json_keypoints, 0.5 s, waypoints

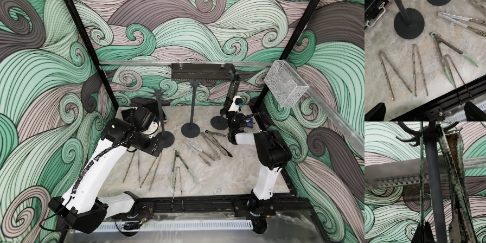R 526 -217 285, 95 5 32, 10 -99 -13, 2. L 199 199 298, 36 -16 -92, -41 -91 0, 94. Camera -147 74 865, 65 -2 -76, -2 -100 1
{"right": {"points": [412.2, -223.1, 247.1, 524.8, -206.1, 286.5, 526.9, -227.9, 283.6]}, "left": {"points": [155.7, 218.0, 407.6, 175.9, 146.8, 297.3, 222.9, 250.5, 297.8]}}

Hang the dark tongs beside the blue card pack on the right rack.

{"right": {"points": [415.5, -226.0, 210.2, 528.0, -208.7, 249.3, 530.1, -228.5, 246.8]}, "left": {"points": [155.6, 218.0, 407.4, 175.9, 146.9, 297.0, 222.8, 250.6, 297.6]}}
